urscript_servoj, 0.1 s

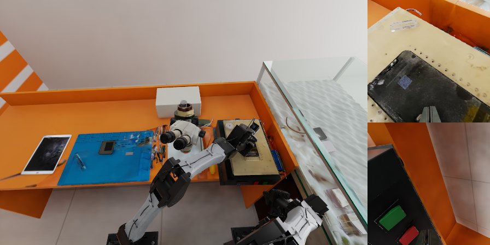R joints -65 53 17 -42 -43 45, 161 -331 40, 69 16 -71, -72 33 -62, 4. L joints -55 137 119 -19 -2 0, 377 -278 136, 47 -64 -60, -81 -59 -1, 3. Camera -53 30 841, 63 -1 -78, -4 -100 -2
servoj([-1.1390, 0.9277, 0.2899, -0.7321, -0.7574, 0.7864]) # right
rq_move(244) # right
servoj([-0.9659, 2.3858, 2.0755, -0.3393, -0.0277, -0.0029]) # left
rq_move(247) # left

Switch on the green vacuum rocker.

servoj([-1.1390, 0.9277, 0.2903, -0.7321, -0.7574, 0.7853]) # right
rq_move(246) # right
servoj([-0.9672, 2.4067, 2.0237, -0.3010, -0.0059, -0.0048]) # left
rq_move(249) # left
